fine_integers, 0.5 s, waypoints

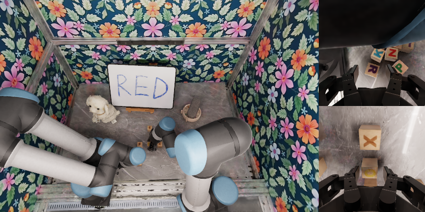R 273 49 31, -2 34 -94, -100 -7 0, 46. L 137 226 80, 12 52 -85, 98 -22 0, 52. Camera -152 -16 1115, 55 1 -84, 5 -100 2
27314,4868,3119,-21105,19588,3705,4591,13747,22614,8005,-21238,-17058,-6164,5158

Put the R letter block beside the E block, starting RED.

27108,4469,7869,-21268,19463,3679,4634,13858,22873,4900,-21194,-17102,-6130,5168
